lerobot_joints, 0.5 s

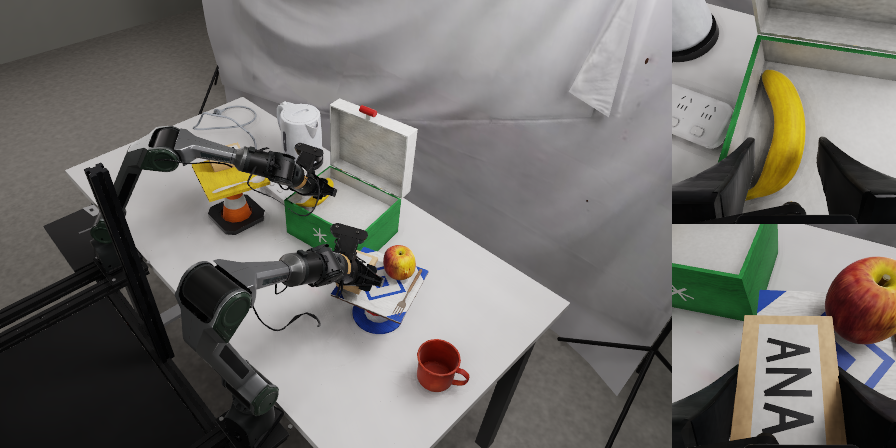R joints -11 77 -39 32 18 -43, 336 -226 159, 64 24 -73, 36 -93 1, 65. L joints -38 125 -100 43 55 -81, 472 73 141, 63 22 -74, 35 -94 1, 48. Camera -230 -798 1037, 49 55 -68, 75 -67 0
{"right_j1.pos": -10.5, "right_j2.pos": 76.9, "right_j3.pos": -39.3, "right_j4.pos": 32.3, "right_j5.pos": 18.4, "right_j6.pos": -42.8, "right_grip.pos": 65, "left_j1.pos": -37.9, "left_j2.pos": 124.7, "left_j3.pos": -99.7, "left_j4.pos": 43.3, "left_j5.pos": 55.1, "left_j6.pos": -80.6, "left_grip.pos": 48}

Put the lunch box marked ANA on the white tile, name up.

{"right_j1.pos": -10.8, "right_j2.pos": 79.6, "right_j3.pos": -37.9, "right_j4.pos": 36.0, "right_j5.pos": 15.9, "right_j6.pos": -46.1, "right_grip.pos": 53, "left_j1.pos": -38.3, "left_j2.pos": 125.2, "left_j3.pos": -99.9, "left_j4.pos": 44.0, "left_j5.pos": 55.3, "left_j6.pos": -80.7, "left_grip.pos": 47}
